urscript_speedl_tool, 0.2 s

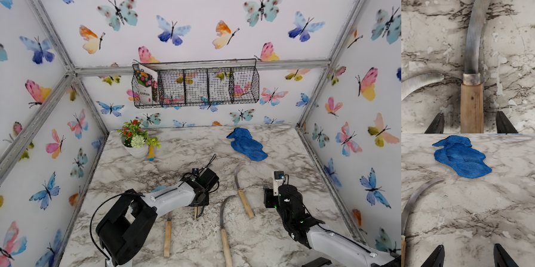R 283 746 382, -2 52 85, 100 -2 4, 50. L -31 811 368, -4 93 36, 100 3 4, 51. Camera 831, -1 73 68, 100 1 0

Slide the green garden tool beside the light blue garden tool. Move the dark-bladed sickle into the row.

speedl(in_tool([-0.018, -0.091, -0.099, 0.03, -0.28, 0.00]), a=5) # right
rq_move(121) # right
speedl(in_tool([0.053, -0.001, -0.089, 0.00, 0.09, 0.00]), a=5) # left
rq_move(111) # left
